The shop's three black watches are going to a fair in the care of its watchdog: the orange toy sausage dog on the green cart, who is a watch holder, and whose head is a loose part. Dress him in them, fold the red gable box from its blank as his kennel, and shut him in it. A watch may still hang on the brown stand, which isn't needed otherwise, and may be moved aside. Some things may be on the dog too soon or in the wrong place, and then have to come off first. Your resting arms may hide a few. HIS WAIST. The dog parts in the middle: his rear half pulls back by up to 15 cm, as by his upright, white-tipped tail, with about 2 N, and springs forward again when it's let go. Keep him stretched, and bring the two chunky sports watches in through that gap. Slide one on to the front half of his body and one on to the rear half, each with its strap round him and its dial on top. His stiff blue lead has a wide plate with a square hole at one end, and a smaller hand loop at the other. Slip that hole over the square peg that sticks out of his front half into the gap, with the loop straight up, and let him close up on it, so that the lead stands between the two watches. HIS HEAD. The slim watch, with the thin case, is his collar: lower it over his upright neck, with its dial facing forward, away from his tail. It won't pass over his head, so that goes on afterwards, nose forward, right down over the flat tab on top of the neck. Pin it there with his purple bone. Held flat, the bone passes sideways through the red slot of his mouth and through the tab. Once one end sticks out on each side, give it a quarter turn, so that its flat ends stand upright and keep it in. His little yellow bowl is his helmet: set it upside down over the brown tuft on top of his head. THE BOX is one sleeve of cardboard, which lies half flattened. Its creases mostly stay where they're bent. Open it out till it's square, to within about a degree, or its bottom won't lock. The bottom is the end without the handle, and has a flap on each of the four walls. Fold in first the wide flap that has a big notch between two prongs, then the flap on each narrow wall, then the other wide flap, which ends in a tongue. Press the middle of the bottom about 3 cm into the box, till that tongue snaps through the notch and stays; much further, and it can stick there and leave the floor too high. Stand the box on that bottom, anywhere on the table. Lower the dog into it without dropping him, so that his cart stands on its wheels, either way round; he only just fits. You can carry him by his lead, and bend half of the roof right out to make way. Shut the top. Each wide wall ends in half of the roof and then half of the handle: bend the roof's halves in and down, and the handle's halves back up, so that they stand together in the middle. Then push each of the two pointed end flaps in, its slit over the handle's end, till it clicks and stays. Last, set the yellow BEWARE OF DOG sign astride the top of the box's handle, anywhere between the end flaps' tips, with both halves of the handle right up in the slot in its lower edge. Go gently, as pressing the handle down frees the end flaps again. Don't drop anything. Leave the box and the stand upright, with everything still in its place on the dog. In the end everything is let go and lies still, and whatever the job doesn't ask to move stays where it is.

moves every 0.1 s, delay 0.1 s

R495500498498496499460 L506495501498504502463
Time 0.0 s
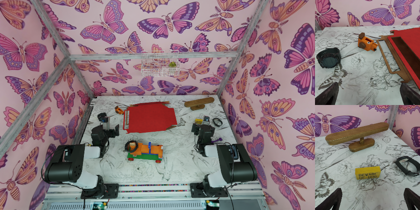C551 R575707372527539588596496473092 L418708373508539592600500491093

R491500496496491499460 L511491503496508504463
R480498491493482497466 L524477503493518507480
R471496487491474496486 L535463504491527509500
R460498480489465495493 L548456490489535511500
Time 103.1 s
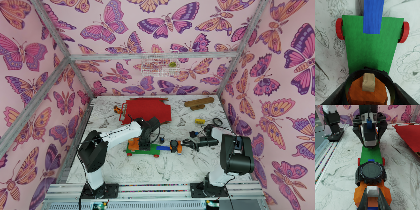C551 R532699333405531505506500600015 L478712336498600503497503400069

L492498500
L492498500
L492498500
L492498500
L492498500
L494499500
L497499500
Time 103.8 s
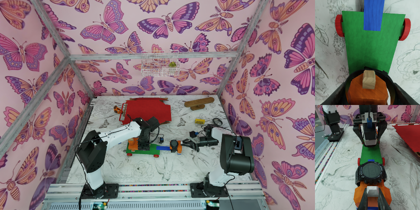C551 R532699333405531505506500600015 L476712336497600503498503400069

L498499500
L499498500
L499498500
L499498499
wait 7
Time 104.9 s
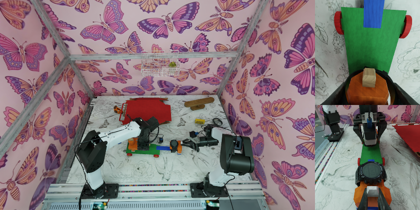C551 R532699333405531505506500600015 L475712336496600503497503400069

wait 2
L502499501
L502499501
L502499501501500499518
L502499501501500499518
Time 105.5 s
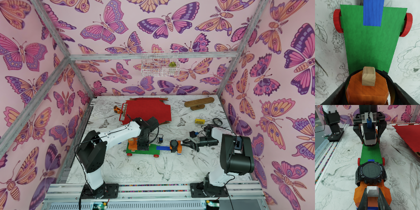C551 R532699333405531505506500600015 L475712336495600503497503400069

L502499501501500499516
L503499502
L503499503
L503499502
L504490502
L504481502
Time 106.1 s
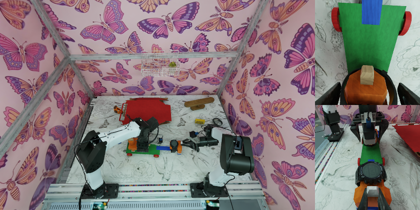C551 R532699333405531505506500600015 L475712335495600503497503400085

L505467501
L506455501
L505457500
L502465498
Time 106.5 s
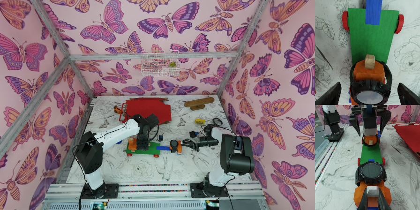C551 R532699333405531505506500600015 L476701336497600505497505400085

L500481497
L500492497
L502497499
L504497501
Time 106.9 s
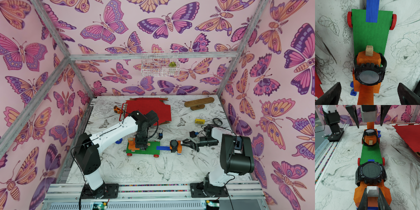C551 R532699333405531505506500600015 L475697335495600504497503400085

L505497502
L506497502
L506497503
L506497503
L506497503
L506497503
L506497503
L506498503
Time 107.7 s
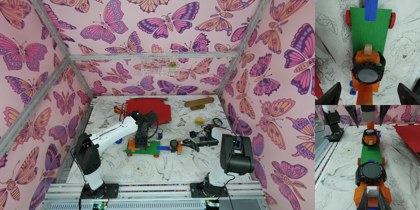C551 R532699333405531505506500600015 L475697335495600504497503400085

L505499502
L503501501
L502502501
L502502501
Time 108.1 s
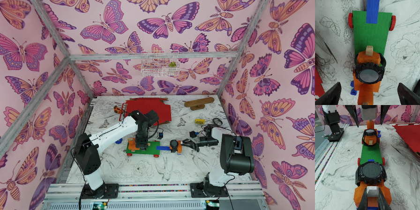C551 R532699333405531505506500600015 L475696335496600504498504400085

L501502501
L502502501
L502502501
L501502501
L501502501
L501502501
L501502501
L501502501
L501502501
L496497502499495500470
L490492504498490500470
L478482506496479499484
L467475507493469499500
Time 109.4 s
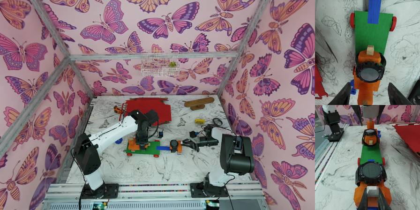C551 R532699333405531505506500600015 L474694336497600504504504400056

L459475508491461498500
L458477505489457498500
L461485503488455498500
L464490502488455497500
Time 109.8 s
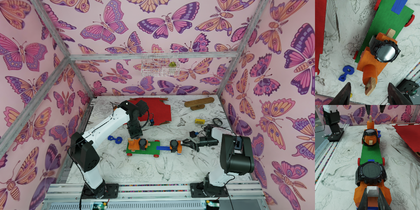C551 R532699333405531505506500600015 L462687343498600497545498411056

L467497504487455497500
L469502506487454497500
L471505508487454497500
L473510509486454497500
